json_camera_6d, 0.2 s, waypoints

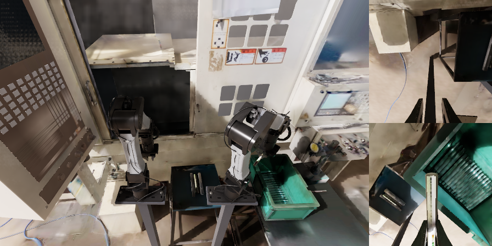R 376 161 861, 7 69 72, 71 48 -52, 12. L -189 199 979, 0 76 65, 100 -3 4, 26. Camera 890, 0 -78 -62
{"right": {"position": [0.376, 0.161, 0.861], "rotation": [0.701, -0.550, 0.455, 0.710, 0.475, -0.520], "gripper": 0.012}, "left": {"position": [-0.189, 0.199, 0.979], "rotation": [-0.052, -0.652, 0.756, 0.999, -0.031, 0.041], "gripper": 0.026}}

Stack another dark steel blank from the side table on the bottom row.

{"right": {"position": [0.312, 0.172, 0.894], "rotation": [0.631, -0.580, 0.516, 0.773, 0.414, -0.480], "gripper": 0.000}, "left": {"position": [-0.189, 0.199, 0.979], "rotation": [-0.051, -0.654, 0.755, 0.999, -0.030, 0.041], "gripper": 0.026}}
